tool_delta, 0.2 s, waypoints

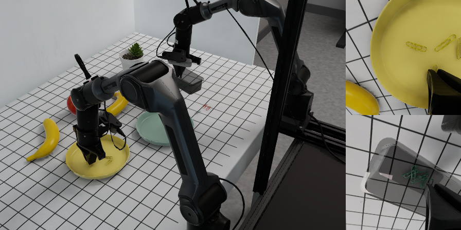R 34 733 1256, -2 100 1, -95 -2 32, 7. L -230 756 815, -6 100 6, 63 8 -78, 7. Camera 776, 0 59 81, 100 -1 0

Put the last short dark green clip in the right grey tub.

R500500500500500500493 L500500500500500500493
